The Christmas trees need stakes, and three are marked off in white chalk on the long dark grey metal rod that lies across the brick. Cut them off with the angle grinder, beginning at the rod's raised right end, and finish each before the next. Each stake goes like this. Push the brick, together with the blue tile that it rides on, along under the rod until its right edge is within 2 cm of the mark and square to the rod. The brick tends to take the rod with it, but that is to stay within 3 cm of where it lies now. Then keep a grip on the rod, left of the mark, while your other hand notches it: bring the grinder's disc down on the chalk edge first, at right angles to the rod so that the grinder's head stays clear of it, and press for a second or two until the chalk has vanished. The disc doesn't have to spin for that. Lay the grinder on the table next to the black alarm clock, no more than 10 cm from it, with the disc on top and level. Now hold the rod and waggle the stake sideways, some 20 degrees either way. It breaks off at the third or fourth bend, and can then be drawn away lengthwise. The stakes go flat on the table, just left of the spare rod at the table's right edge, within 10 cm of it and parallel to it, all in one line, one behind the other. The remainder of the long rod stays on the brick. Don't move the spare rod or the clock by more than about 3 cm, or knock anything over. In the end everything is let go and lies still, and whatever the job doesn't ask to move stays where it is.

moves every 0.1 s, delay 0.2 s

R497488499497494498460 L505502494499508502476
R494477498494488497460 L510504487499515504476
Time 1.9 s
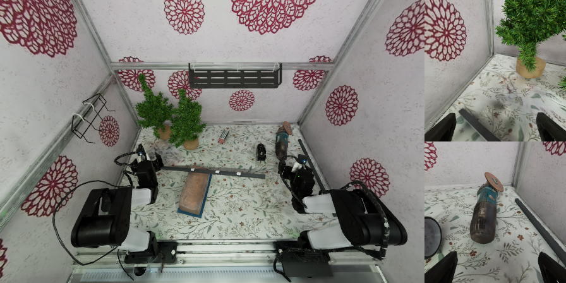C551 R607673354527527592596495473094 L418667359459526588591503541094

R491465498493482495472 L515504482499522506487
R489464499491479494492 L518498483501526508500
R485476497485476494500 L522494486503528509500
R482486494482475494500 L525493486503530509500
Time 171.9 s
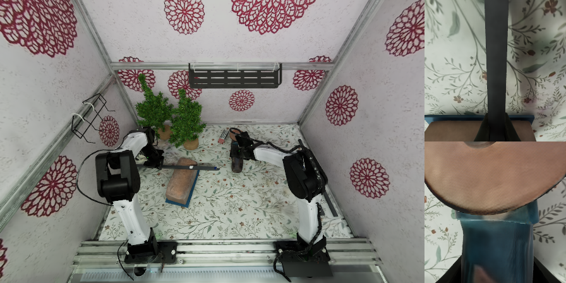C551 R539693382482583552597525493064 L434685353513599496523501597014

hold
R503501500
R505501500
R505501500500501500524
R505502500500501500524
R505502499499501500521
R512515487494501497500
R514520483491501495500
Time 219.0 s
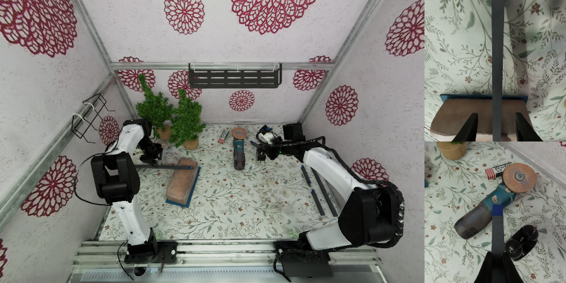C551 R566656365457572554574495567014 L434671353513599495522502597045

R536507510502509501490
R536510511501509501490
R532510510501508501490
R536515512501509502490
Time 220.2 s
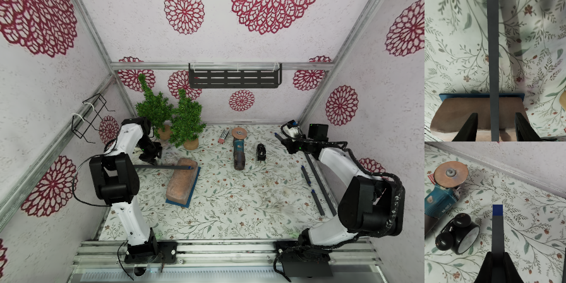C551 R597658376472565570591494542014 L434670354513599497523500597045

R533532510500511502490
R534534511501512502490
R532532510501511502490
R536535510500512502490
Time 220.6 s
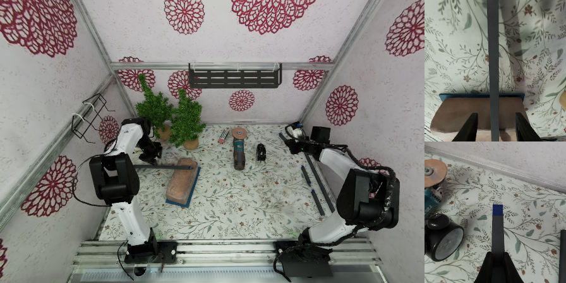C551 R605663380476564573594496534014 L434670354513599497523500597045

R538534510501513501490
R533530509501512501490
R535533509501512501490
R536535509501512501490
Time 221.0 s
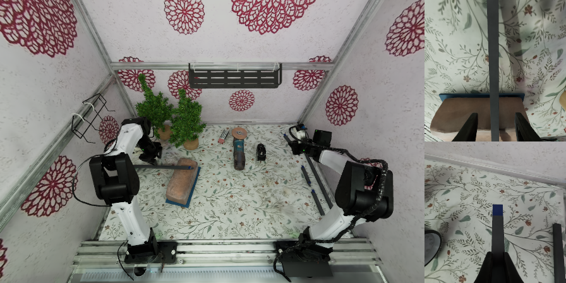C551 R614671384482562577597498524014 L434670354513599497523500597045

R541539511501512501490
R534532507500510500490
R532528508502511500490
R529521511504511500490
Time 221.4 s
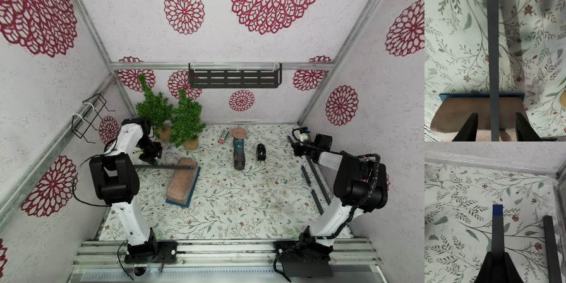C551 R623680387488561578599500515014 L434670354513599497523500597045

R528519511504511500490
R523523507502509500490
R519522504502508499490
R516521503502506498490
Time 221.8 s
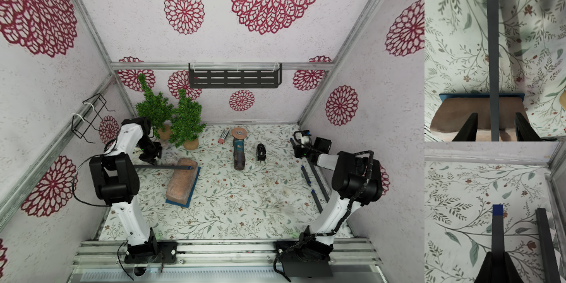C551 R628687389493560580600501508014 L434670354513599497523500597045

R513520502501505498490
R512520499500505499490
R510519498500504499490
R510520497500504499490
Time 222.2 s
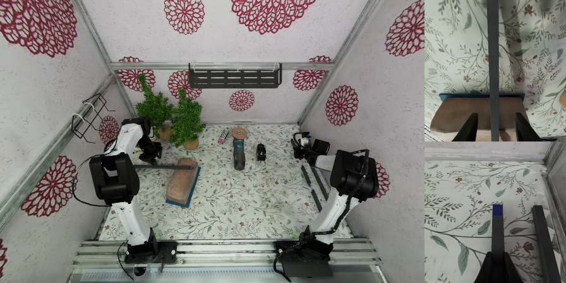C551 R630690390496559581600501505014 L434670354513599497523500597045

R509522496499504499490
R508524495498504500490
R508522494498503500490
R508519493498503500490
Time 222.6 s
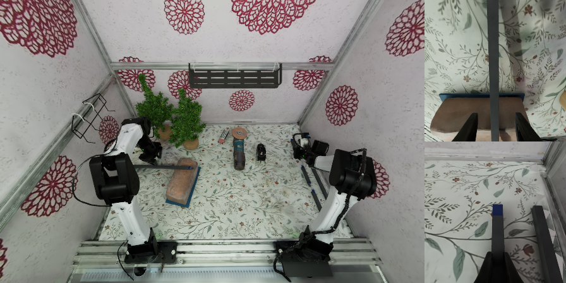C551 R631692391496557582600500504014 L434670354513599497523500597045

R507516493498503500490
R507515493498503500490
R507516493498503500490
R507516493497503500490
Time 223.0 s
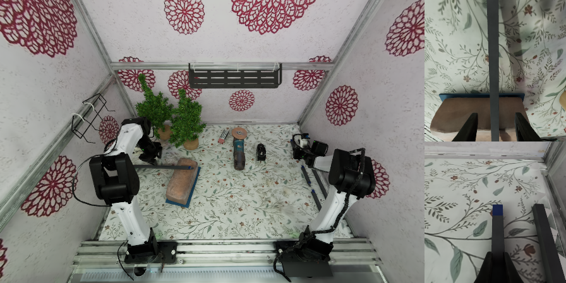C551 R631693392496557582600500504014 L434670354513599497523500597045

R506515492497503500490
R504512493497502500490
R502506496
hold
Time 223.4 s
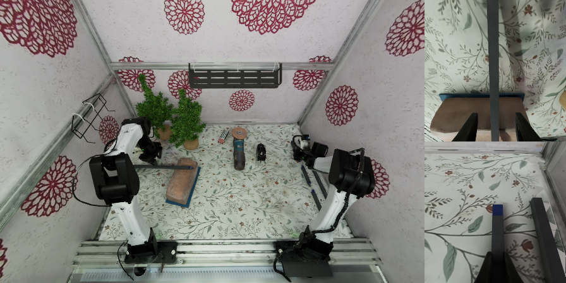C551 R632696390498558581600500502014 L434670354513599497523500597045

hold
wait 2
R500501500500500500523
R500501500500500500523
R500501500500500500519
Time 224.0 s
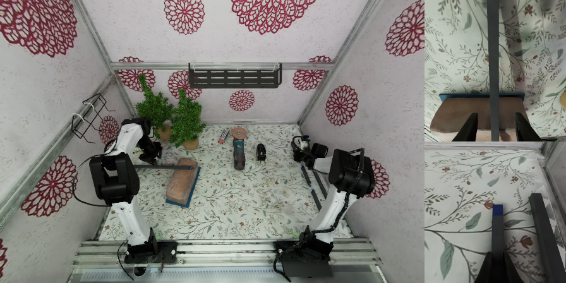C551 R633697390499559581600500502015 L434670354513599497523500597045

R499502499
R499502499
R499502499
R499482499
R499462499
R494455487499500500540
R490449477501500499540
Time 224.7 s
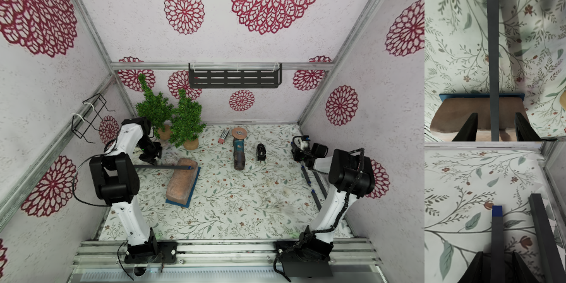C551 R633697390499559581600500502035 L434670354513599497523500597045

R486452469502500499539
R488471474500500500519
R488477474499500500510
R486476471
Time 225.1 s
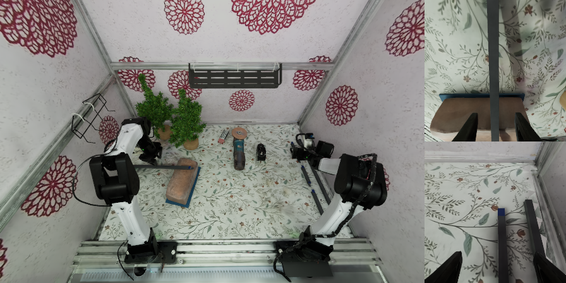C551 R630684383499558581600500501088 L434670354513599497523500597045

R484472465
R487470474
R490472480
R490480481
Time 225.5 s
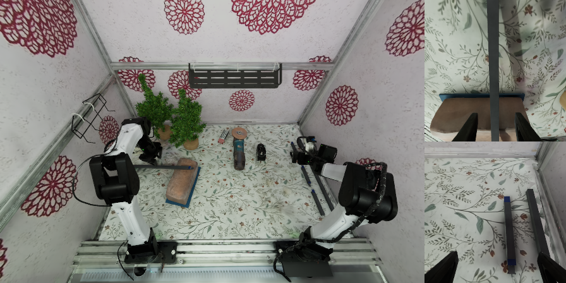C551 R626680374499560580600500501093 L434670354513599497523500597045

R490484479
R490483482
R492483486
R493485488
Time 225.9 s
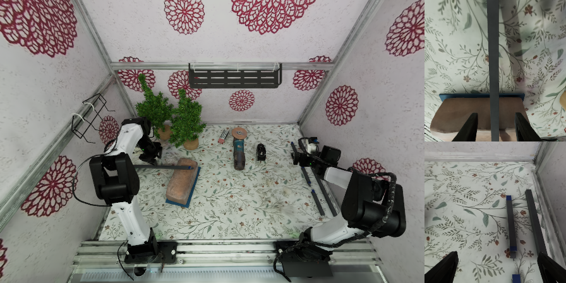C551 R624675368500559581600500501093 L434670354513599497523500597045

R494488488
R494489489
R494488489
R494487489
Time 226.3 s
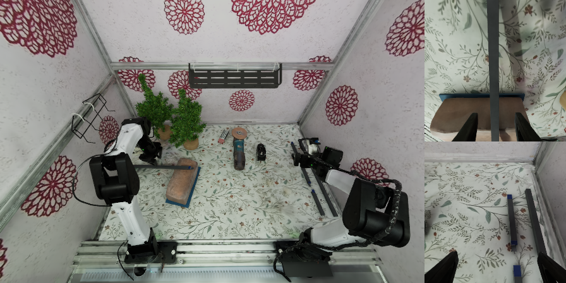C551 R623673365500559581600499501093 L434670354513599497523500597045

R495488491
R495490494
R496492496
R497493496
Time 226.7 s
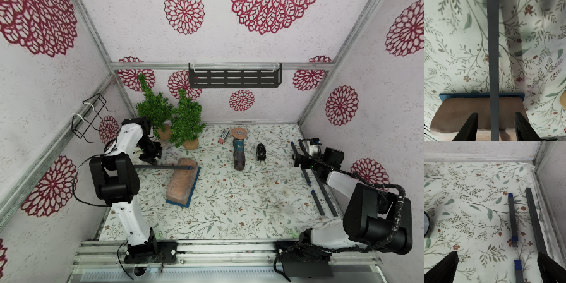C551 R622672363500559581600499501093 L434670354513599497523500597045

R497492497
R497492497
R497492498
R498495499
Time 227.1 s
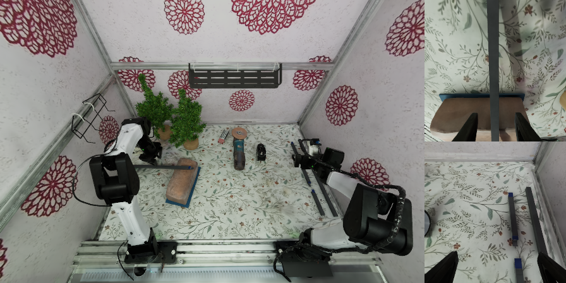C551 R622671363500560580600500501093 L434670354513599497523500597045

R499499499
hold
hold
hold
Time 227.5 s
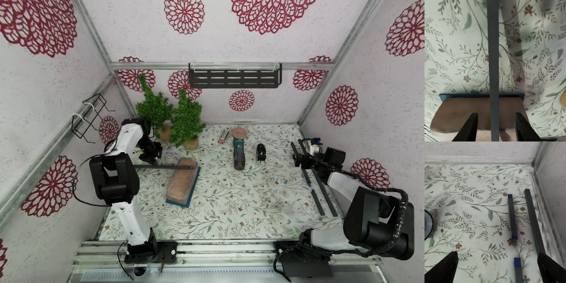C551 R622670362500559581600499500093 L434670354513599497523500597045

hold
hold
hold
hold
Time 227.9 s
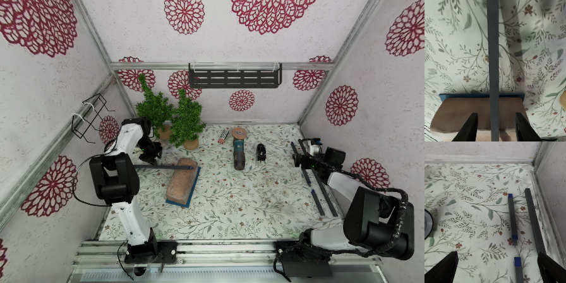C551 R622670362500559581600500500093 L434670354513599497523500597045

hold
hold
hold
hold
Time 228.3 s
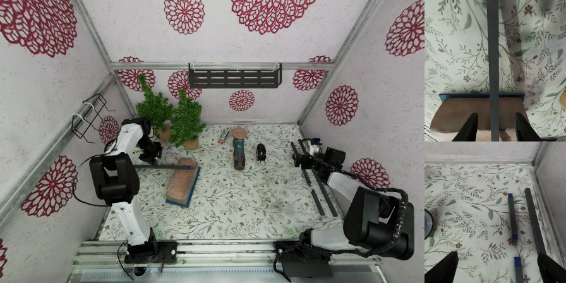C551 R622670362500559581600500500093 L434670354513599497523500597045

hold
hold
hold
hold
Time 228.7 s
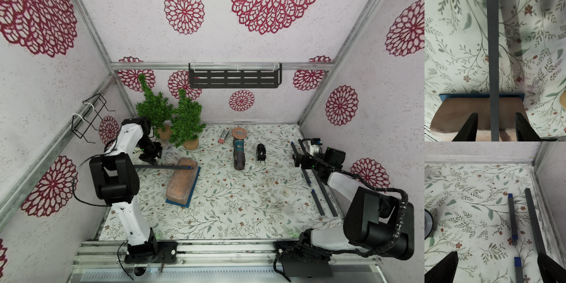C551 R622670362500559581600500500093 L434670354513599497523500597045

done
